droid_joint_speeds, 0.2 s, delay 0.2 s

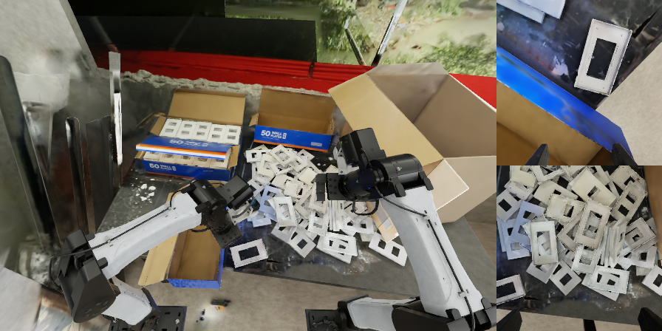R joints 16 77 98 -84 7 13, 272 -230 301, 46 0 -89, 2 -100 1, 95. L joints -48 86 77 -70 0 8, 202 63 160, 13 -14 -98, -83 -55 -3, 50. Camera -104 18 841, 65 -1 -76, 2 -100 3

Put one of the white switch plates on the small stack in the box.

[0.00, 0.00, 0.00, 0.00, 0.00, 0.00, 0.00, -0.14, 0.27, -0.08, 0.25, 0.06, 0.13, 0.56]
